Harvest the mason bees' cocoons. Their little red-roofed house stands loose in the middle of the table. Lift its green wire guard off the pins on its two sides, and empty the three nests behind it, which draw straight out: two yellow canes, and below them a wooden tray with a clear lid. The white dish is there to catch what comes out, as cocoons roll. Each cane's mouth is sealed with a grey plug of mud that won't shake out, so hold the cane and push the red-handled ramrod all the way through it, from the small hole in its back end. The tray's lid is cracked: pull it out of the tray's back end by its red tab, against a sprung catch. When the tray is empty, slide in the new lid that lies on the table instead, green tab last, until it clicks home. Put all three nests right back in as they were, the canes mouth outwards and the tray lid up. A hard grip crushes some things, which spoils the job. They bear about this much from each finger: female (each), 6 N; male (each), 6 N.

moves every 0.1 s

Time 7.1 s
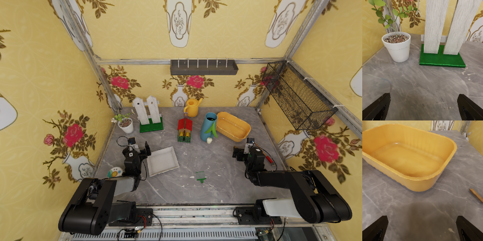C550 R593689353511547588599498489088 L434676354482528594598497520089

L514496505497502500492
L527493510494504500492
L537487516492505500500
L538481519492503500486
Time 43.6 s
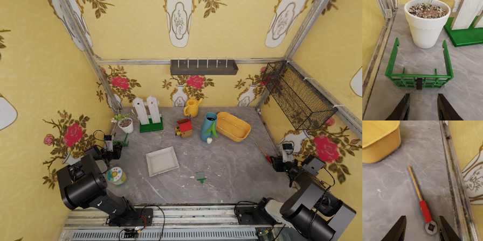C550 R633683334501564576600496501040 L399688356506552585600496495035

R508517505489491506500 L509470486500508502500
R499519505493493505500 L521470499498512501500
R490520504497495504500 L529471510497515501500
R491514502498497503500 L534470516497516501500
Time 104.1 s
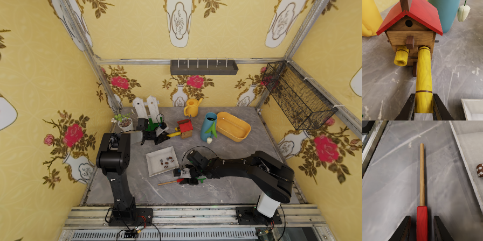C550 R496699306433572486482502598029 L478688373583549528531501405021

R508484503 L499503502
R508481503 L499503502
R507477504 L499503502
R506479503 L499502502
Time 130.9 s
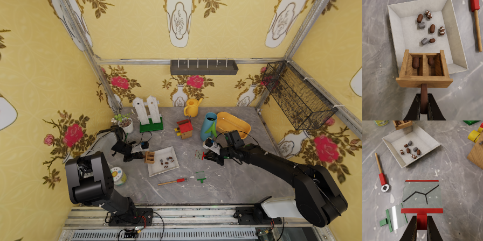C550 R533677332425565514528512595011 L443681333549587502509497400008

R545494502497517494490 L497492504500507515494
R544494502497516494490 L496492505501506515494
R545494503496515493490 L496492506501506515494
R545494505496513493490 L496493506501506515494
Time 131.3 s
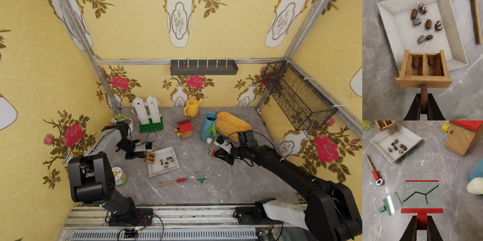C550 R546673333430567525544513589011 L444680334539592498500498400008

R544494506497512492490 L496493506501505515494
R542489513499510492490 L496493506502505515494
R540484517501509492490 L497494505502505515494
R539484520501508492490 L497494506502505515494
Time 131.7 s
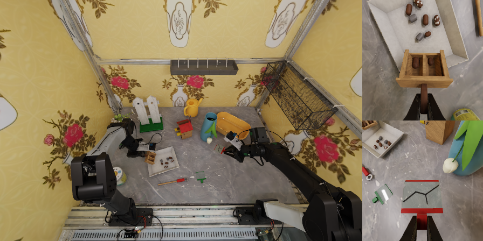C550 R559669337436570532555512583011 L445679334527596496491498400008

R537488523501507492490 L497493507503505515494
R536493526499506492490 L496492508503505516494
R534495527499506492490 L496493507503505515494
R532496532499505492490 L497493507504505515494
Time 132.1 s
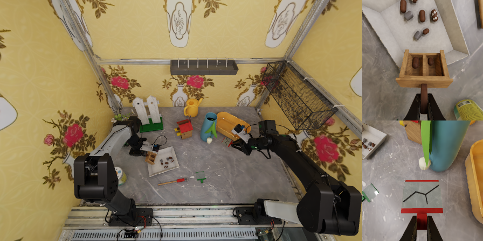C550 R570665345442573537562509578011 L447678335516599495483498401008

R530497535500505492490 L497494507504505515494
R529498537500505492490 L497493507504504515494
R527502538500505493490 L497492508505504515494
R525503541500504493490 L497492509506504515494
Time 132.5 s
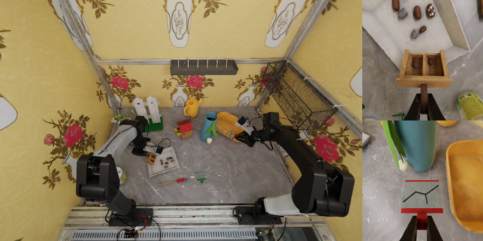C550 R577663356447575540565506575011 L448678335504600496475497403008

R524504542500504494490 L497492508506505515494
R522507544500504494490 L498492508507505515494
R521510544500505495490 L498491509508505515494
R519511544500505495490 L498491509508505514494
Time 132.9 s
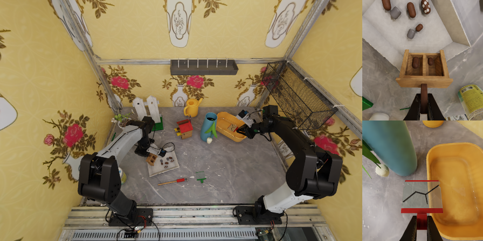C550 R582664367450576542567504574011 L450678335493600497468495405008

R519514546500505496490 L498490509509504514494
R518515548501506496490 L498490509510504514494
R517516547501506496490 L499490509510505514494
R515522546500507497490 L499491508511505513494
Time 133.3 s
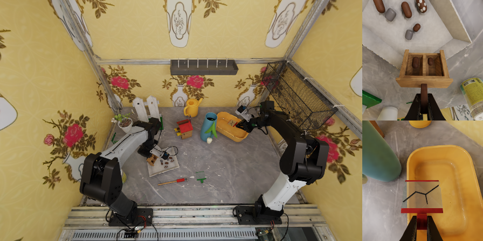C550 R586669382452576543569503572011 L452677335481598502460494409008

R513525545500508498490 L498491508512505513494
R511527543500508498490 L498491508512504513494
R509535534500507498490 L499490507514506514494
R508539526501507497490 L500490508515506514494
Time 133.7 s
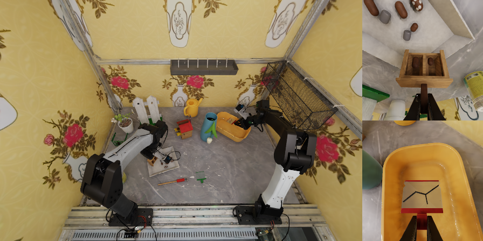C550 R588677391454576545573504569011 L454677335471595509452494413008

R507532518501506497490 L498491507513504512494
R506533512501505497490 L498490509514504511494
R505533509500504497490 L497490509514503510494
R504534508500503497490 L497490508514504510494
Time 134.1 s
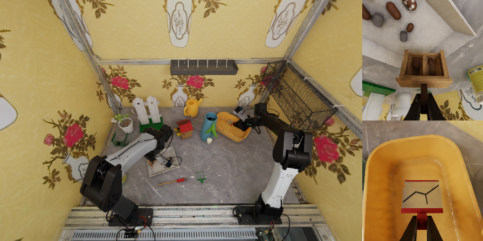C550 R589683393455576547574502567011 L455677334464592516446493416008

R504531507499503498490 L498489508513503508494
R503524507499503498490 L499489508515504510494
R503517506499503498490 L501489507516506512494
R503514505499502498490 L502490506518508513494
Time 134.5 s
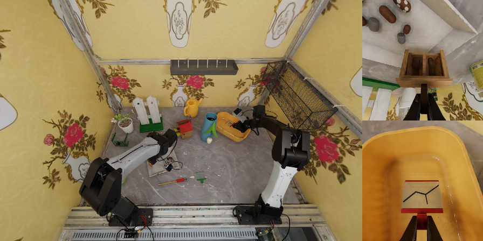C550 R589687394455576548575502567011 L456677333457587525439493421008

R503514504499502498490 L502489506519508513494
R502514503498502498490 L499487508518505510494
R502514503498502498490 L500486509519504509494
R502513502498502498490 L500487509519505509494
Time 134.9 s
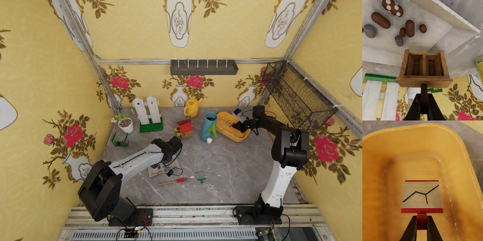C550 R590689395456576548575502566012 L458678331452580536432493427008

R501509502 L500488508518505509494
R500504501 L499488509515502506494
L498486512513499503494
L497486511512498501494
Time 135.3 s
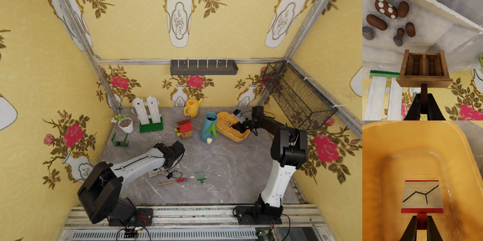C550 R590691395458577547576501565012 L458678331450575543429493430008

L498487510511498501494
L498488509510498500494
L498490508508499500494
L499493505506499500494
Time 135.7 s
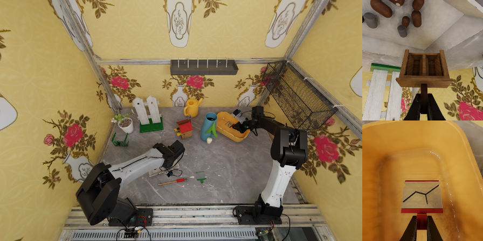C550 R590691395458577547576501565012 L458676333449572547430497429008

L499497503503500501494
hold
hold
hold
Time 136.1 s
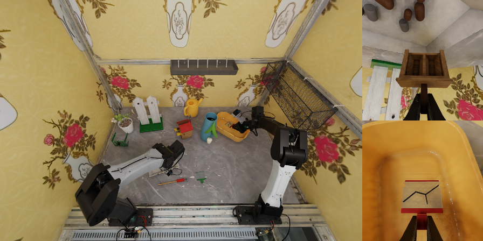C550 R590691395458577547576501565012 L457674334449570549430499428008

hold
R500499500500500500523 L497497502495496495494
R500499500500500500523 L494493504491491490494
R500499500500500500518 L493491506487488486494
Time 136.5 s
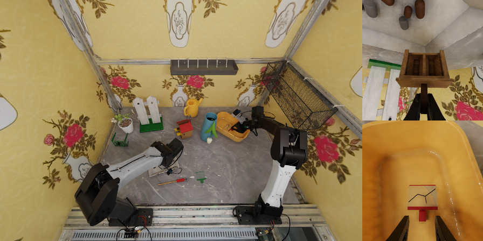C550 R590691395458577547576501565033 L456673335449574545434501425008

L493490506485487483494
L494499502482488482494
L494505498481488482494
L495508496481489480494
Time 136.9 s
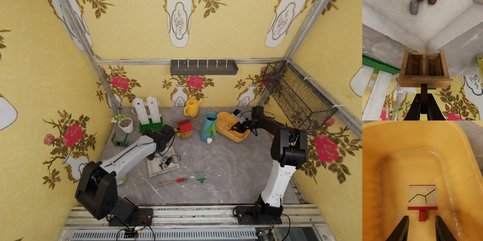C550 R590691395458577547576501565033 L452670338457585530448503415008

L497508496482489479494
R500484500 L498507496484490478494
R500469500 L500506497486490479494
R500465501 L503505496488493482494
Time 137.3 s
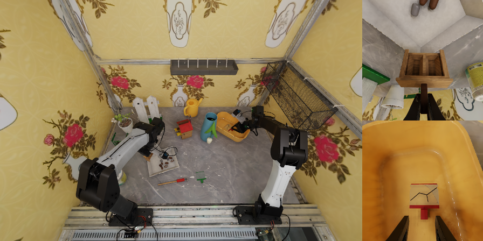C550 R590689394458578546576503565033 L448671338469594515460501408008

R496456493502502501500 L504504496489494482494
R491453482502504502500 L503504496490493481494
R490457479501505502500 L503503497491494482494
R486466473501506502500 L503503498492493482494
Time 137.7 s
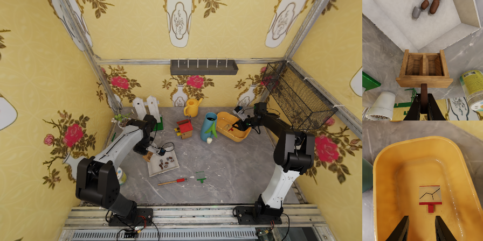C550 R587679391457577548577504563033 L446672338480598507469500405008

R484480468500507502500 L504503498493494482494
R482489462498509502500 L504503498493493481494
R481488465500510502500 L503503497493493481494
R482484470504511501500 L504502497494493480494
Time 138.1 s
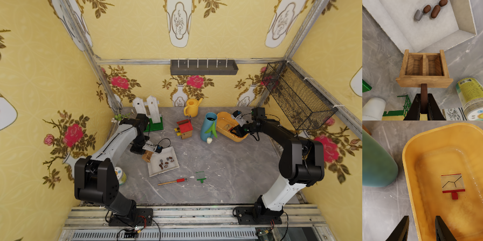C550 R580678376458579545581509558033 L444673337493600502478500402008

R483484472505511501500 L505502497495493480494
R483486473505512500500 L506502497495493479494
R483487474506512500500 L506503496495494478494
R483490474505513500500 L507503495495494478494
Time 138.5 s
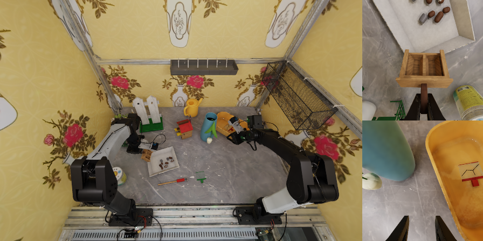C550 R573677365461579548584510553033 L442674337505600500487501401008

R483491474506513499500 L512503495496495477494
R484491476506514499500 L517503495496497476494
R484492476506514499500 L520502496497497476494
R485493477506515499500 L521501498498497476494
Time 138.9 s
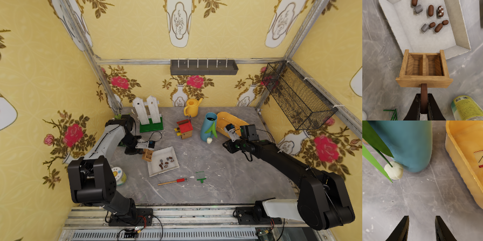C550 R564678352466579552589508545033 L442674336522598500494501400008

R485493476507515499500 L521501499498497475494
R485494477507515499500 L521501500499497475494
R485495476507515500500 L521502502500496475494
R485495477507516500500 L521503502500496474494
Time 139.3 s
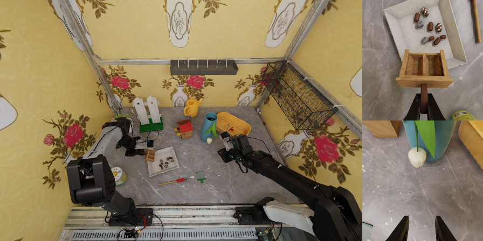C550 R555680340471578555591506540033 L445675335537593500499501400008

R486495478507516500500 L521502503500496475494
R487495477507516499500 L520503503501496474494
R488496477507517499500 L520504503502496474494
R490498475506517499500 L519504502502495474494
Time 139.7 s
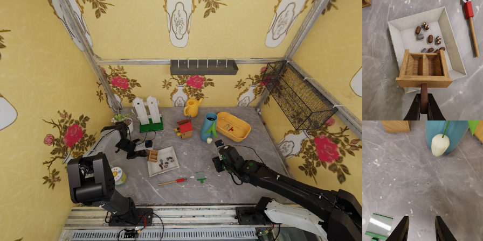C550 R545680329476577559594503535033 L448678334552585502504500400008

R491499475506517499500 L519504503502495474494
R492500474506517499500 L520504504503495474494
R492501475506516499500 L520505504504495474494
R492502475506515498500 L522505503504495474494
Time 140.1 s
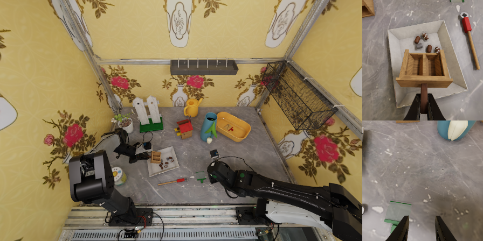C550 R538683317481577561596500530033 L452682333566575504509498400008

R490499476507515499500 L523504504505494474494
R487495478508514501500 L523503504505494474494
R486494481508513502500 L523501505505494475494
R489496484508513502500 L522499506504494476494
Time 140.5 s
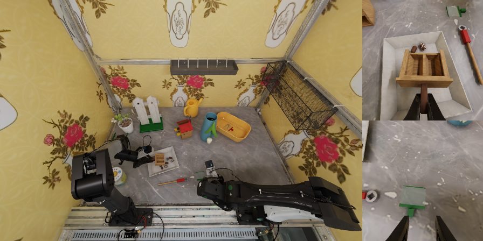C550 R532686306486576563597498525033 L457687331577564508512498401008

R491497488508511502500 L520497507504494478494
R493496491507510502500 L519495507504494479494
R495494496507509502500 L516494506503495482494
R498495504507507502500 L512492507502496485494
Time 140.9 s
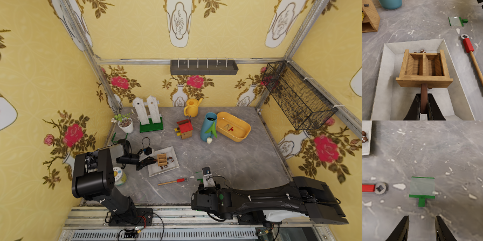C550 R528688300488575565598499519033 L460689331582555514517499401008

R501498510507506502500 L509490507502498487494
R502499512506505501500 L508490505501498489494
R503501513506504500500 L508490503501499489494
R503503513506503499500 L507490503500499490494
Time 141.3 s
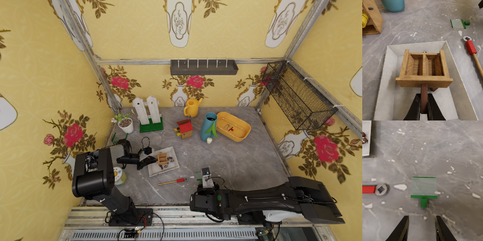C550 R527689301489574566598500517033 L461689332583553515518500402008

R504504513506503499500 L507490502500499490494
R504503513506502499500 L507491502500499491494
R504500512506502499500 L505492502500499493494
R504497511506502499500 L504494501501500495494
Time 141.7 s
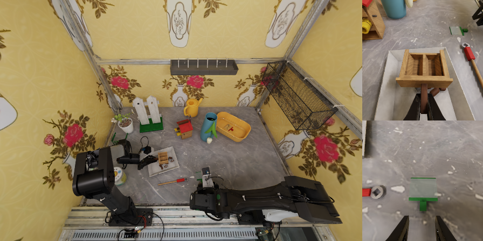C550 R527691302489574566599501516033 L462687332586548516519498402008

R504496509506501498500 L502496501500500497494
R505496509506501498500 L501498500
R505496509505501497500
R506496509505501497500
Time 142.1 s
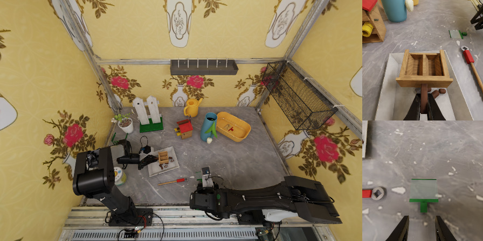C550 R527691303489573567599501516033 L463686332587546516519498402008

R505496508505501497500
R504497505504501498500
R503499503
hold
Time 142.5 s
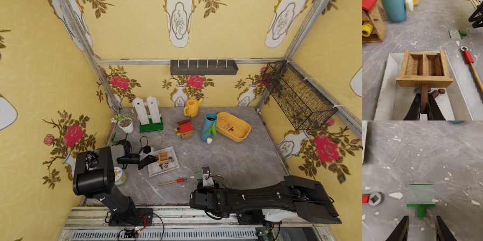C550 R528690304490571570599499515033 L463686332587546516519498402008

hold
hold
hold
R499506498
R498510496
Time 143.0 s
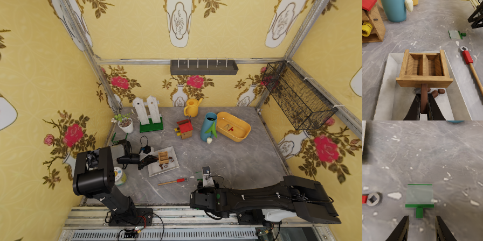C550 R529691304491571570599497515033 L463686332588546516519497402008

R498514498
R497514500
R495512503500500503500
R494509503500500504500
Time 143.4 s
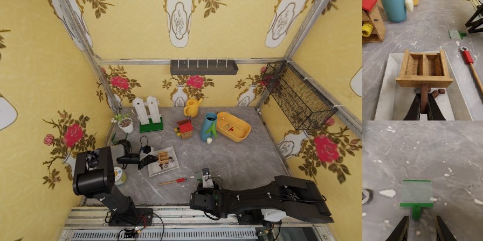C550 R529696305493571570599496515033 L463686332588546516519497402008

R493507503500500504500
R493506503500500503500
R493507503
R494508504
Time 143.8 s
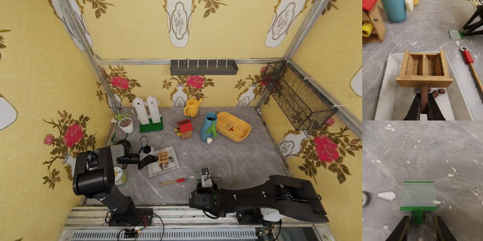C550 R529698306492570571599497515033 L463686332587546516519497402008

R495507503
R495504502
R495501500
R496500499
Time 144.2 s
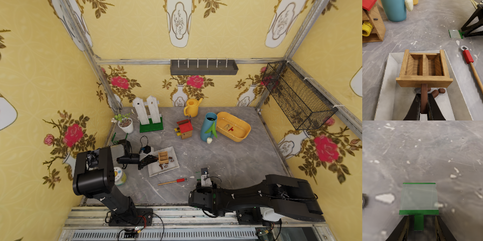C550 R528700307492570571599497514033 L463686332587546516519497402008

R497500499
R497500499
R498500499
R498501499
